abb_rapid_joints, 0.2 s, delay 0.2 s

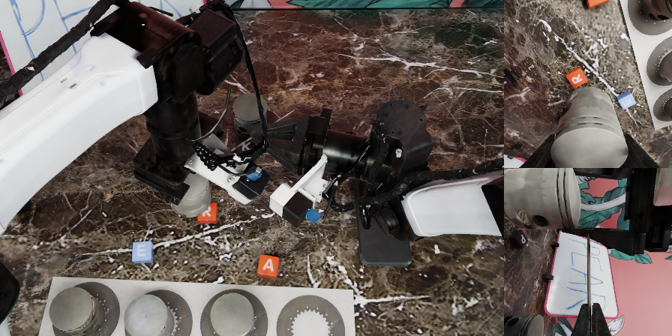R joints 25 111 46 65 -51 -87, 356 3 155, 26 97 -1, 6 -1 100, 2. L joints -34 112 104 -85 -1 82, 296 104 144, -5 3 -100, -89 45 6, 59. Camera 5 0 713, 48 2 -88, 1 -100 -2
T_ROB_R: MoveAbsJ [25.0,111.4,45.5,65.4,-51.0,-87.2], vmax, fine, tool0;
T_ROB_R: g_MoveTo 2.3;
T_ROB_L: MoveAbsJ [-33.5,111.5,103.9,-84.9,-0.9,81.8], vmax, fine, tool0;
T_ROB_L: g_MoveTo 59.0;

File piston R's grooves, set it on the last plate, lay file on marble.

T_ROB_R: MoveAbsJ [25.8,111.3,45.4,65.4,-50.8,-87.2], vmax, fine, tool0;
T_ROB_R: g_MoveTo 0.0;
T_ROB_L: MoveAbsJ [-33.8,108.6,103.2,-84.6,-1.0,78.8], vmax, fine, tool0;
T_ROB_L: g_MoveTo 18.6;
